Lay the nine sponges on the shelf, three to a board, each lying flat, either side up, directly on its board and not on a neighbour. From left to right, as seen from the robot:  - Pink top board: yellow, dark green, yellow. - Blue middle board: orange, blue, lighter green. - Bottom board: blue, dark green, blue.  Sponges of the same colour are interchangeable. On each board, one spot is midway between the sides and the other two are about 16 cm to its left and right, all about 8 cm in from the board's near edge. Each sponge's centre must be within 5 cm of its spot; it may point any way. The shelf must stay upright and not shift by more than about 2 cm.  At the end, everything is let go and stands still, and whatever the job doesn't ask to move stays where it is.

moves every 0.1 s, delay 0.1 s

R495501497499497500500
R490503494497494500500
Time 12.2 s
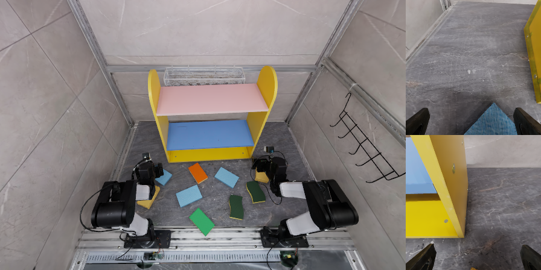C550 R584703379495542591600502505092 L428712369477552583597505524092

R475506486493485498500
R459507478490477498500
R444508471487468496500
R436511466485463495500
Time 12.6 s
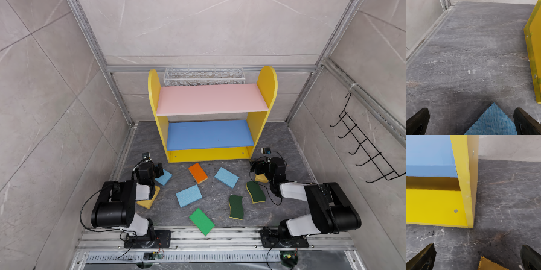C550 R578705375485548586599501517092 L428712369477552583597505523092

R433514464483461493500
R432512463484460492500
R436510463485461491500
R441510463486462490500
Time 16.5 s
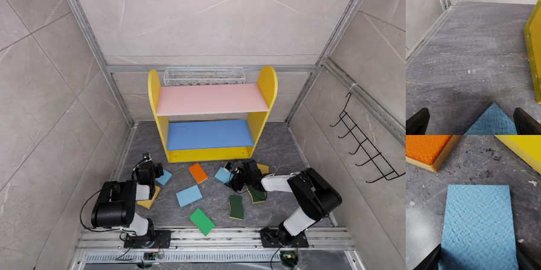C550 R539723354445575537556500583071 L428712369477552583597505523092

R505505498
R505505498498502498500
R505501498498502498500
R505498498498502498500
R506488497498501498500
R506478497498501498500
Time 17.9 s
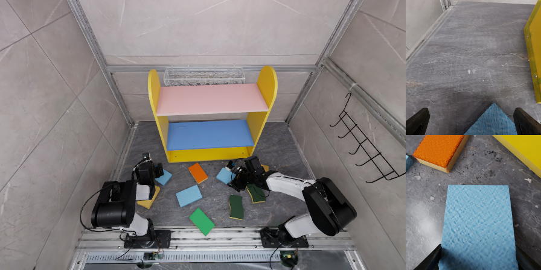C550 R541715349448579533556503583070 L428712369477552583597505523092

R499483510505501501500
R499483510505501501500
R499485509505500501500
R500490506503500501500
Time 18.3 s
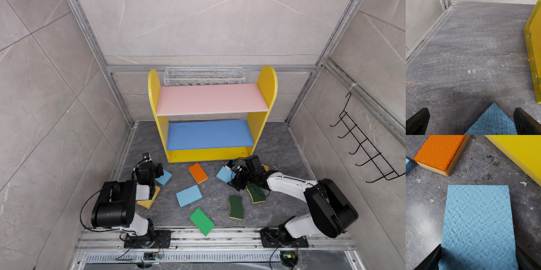C550 R541713351447578535557502582070 L428712369477552583597505523092

R501497503
hold
hold
hold
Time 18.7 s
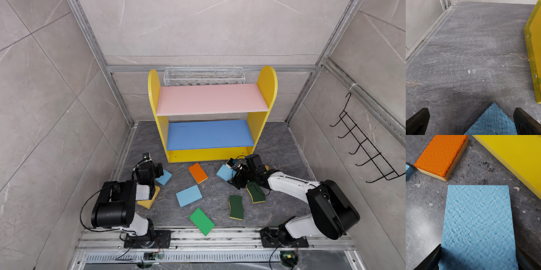C550 R541711352447577536557500582070 L428712369477552583597505523092

hold
R497493500500501501500
R495486499501502501500
R488466501502506503500
R482449504503511504500
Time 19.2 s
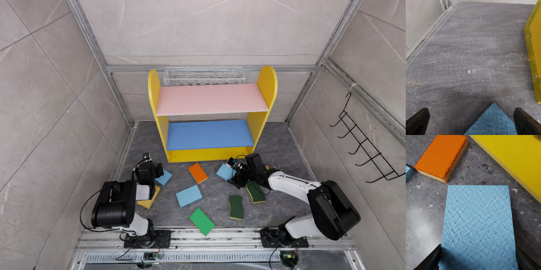C550 R541709352447576537558499582070 L428712369477552583597505523092

R475435514504517506500
R476433523503524507500
R477446538502530506500
R477459549501535505500
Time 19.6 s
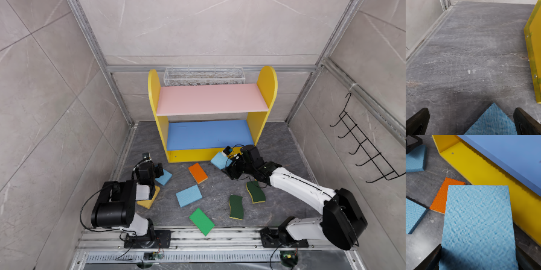C550 R531686358447568551567497574070 L428712369477552583597505523092

R475481562500537503500
R475495568499538502500
R479502567500534502500
R482502563501529502500
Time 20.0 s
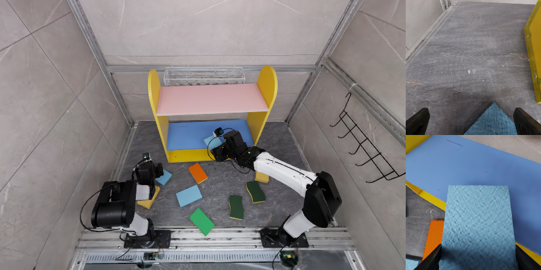C550 R519677378463565566586498551070 L428712369477552583597505523092

R488504552501520502500
R490507544501514501500
R495516533500509500500
R496522527499506500500
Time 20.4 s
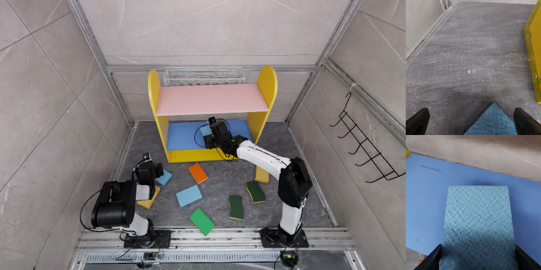C550 R512677394474564572594499535070 L428712369477552583597505523092

R500523518499505500500
R499519512500504501500
R498510508501503502500
R497504507502502502500
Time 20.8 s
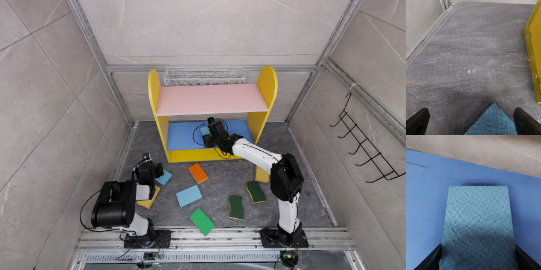C550 R513683398477566571594498533070 L428712369477552583597505523092

R497504507502502502500
R498504507502502502500
R497504506502502502500
R497504506502502502500
R498504505502502502500
R499504504
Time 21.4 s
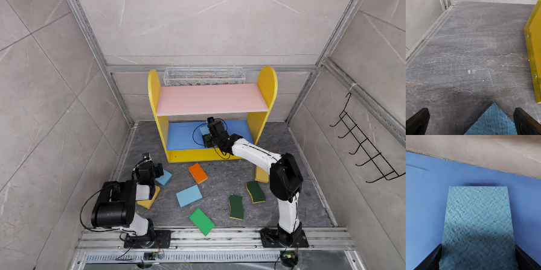C550 R512683400476565572595499532070 L428712369477552583597505523092

R501503502
R501503500
R502505498
R502505498
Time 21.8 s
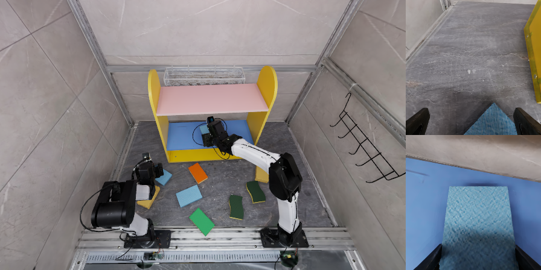C550 R512683401476563574595499531070 L428712369477552583597505523092

R501504498
hold
hold
hold
R500500499499500499522
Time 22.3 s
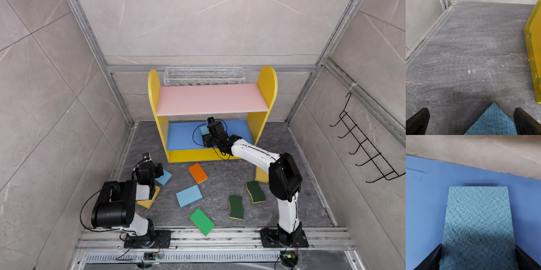C550 R512684400477564573595499531070 L428712369477552583597505523092

R500500499499500499522
R500500499499500499512
hold
hold
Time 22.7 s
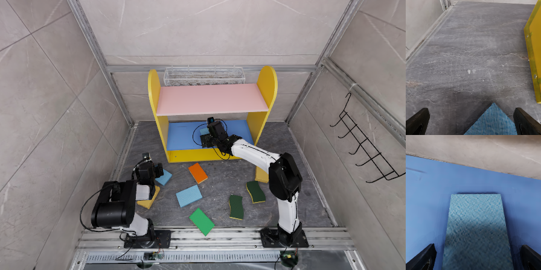C550 R512684400477564573595499531091 L428712369477552583597505523092

hold
R501495496
R502490492
R507483480
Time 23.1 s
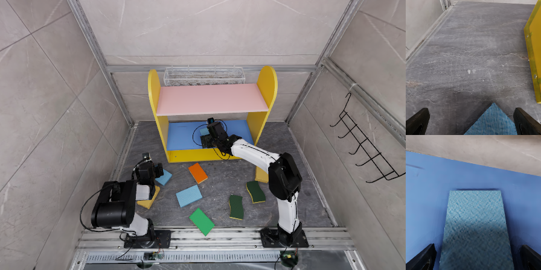C550 R513685400478566572595498531091 L428712369477552583597505523092

R511475469
R512471459
R509467456503500503500
R505479448503500503500
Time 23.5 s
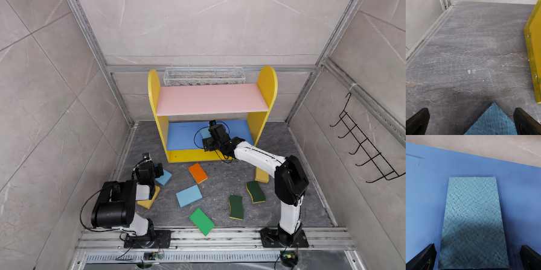C550 R515681391479566572595498531091 L428712369477552583597505523092

R503495439
R499509429
R494511426503501503500
R493510427504500504500
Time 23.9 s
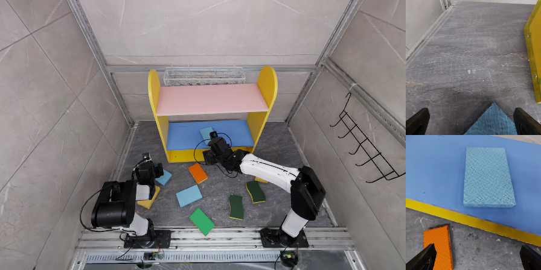C550 R515685371479568570594496533091 L428712369477552583597505523092

R493509430505500506500
R493511432504497506500
R493514433504494506500
R492516435503489506500 L507499499
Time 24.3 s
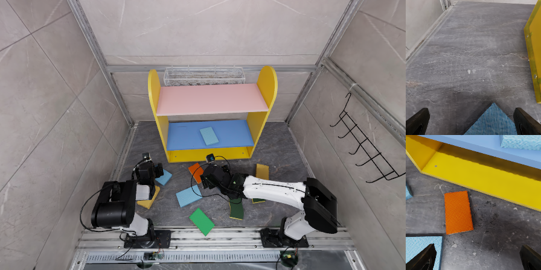C550 R512692345475568568592494540091 L428712369477552583597505523092

R492517436502485506500 L514497498499499499500
R490517436501483506500 L533494495497497498500
R488518433501483506500 L546488493496494497500
R487518434501485506500 L559483493496490496500
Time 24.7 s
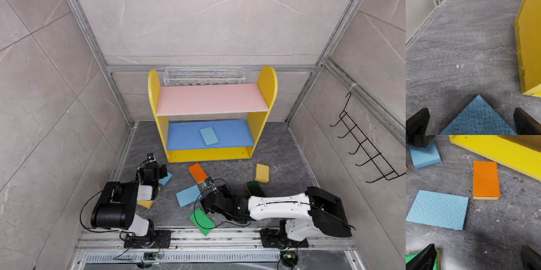C550 R510702322462569562583494556091 L436712368481554582598505520092

R488519437501488506500 L561484492494486496500
R491516450501492506500 L559492489492481497500
R494517460500495504500 L555499488490479498500
R498513475500499503500 L548509483488477500500
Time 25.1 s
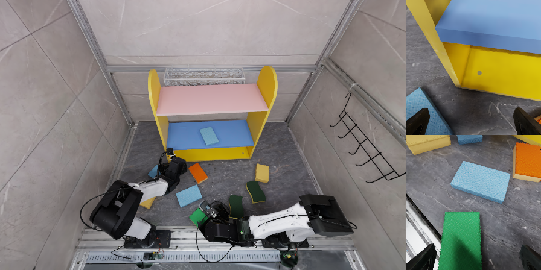C550 R505708301450568554571497570091 L465704370484558580598498521092

R500509484501500502500 L542511478488477500500
R502504493 L536511474488477501500
R503502498 L532511472489478501500
R503501501 L524511472489480502500
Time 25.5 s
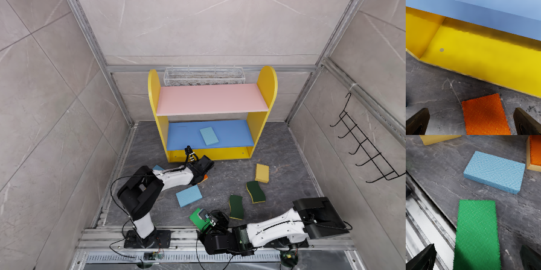C550 R504711295449568552570498571091 L489706368478567571594495534092

R503501501 L516511472490482503500
R504501501 L504508476492485504500
R504501501 L497507480493488504500
R504502500 L490506484494492505500
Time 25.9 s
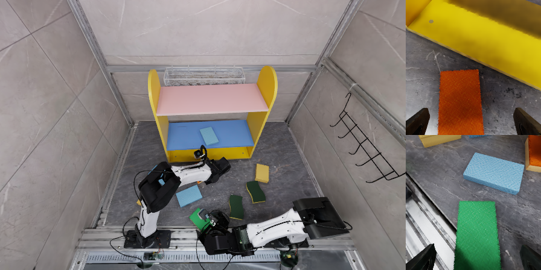C550 R504710295448567553571498571091 L500708363471573562588494548092

R503502500 L488504488495495506500
L488504490496497506500
L490503492496498505500
L491503493496499505500
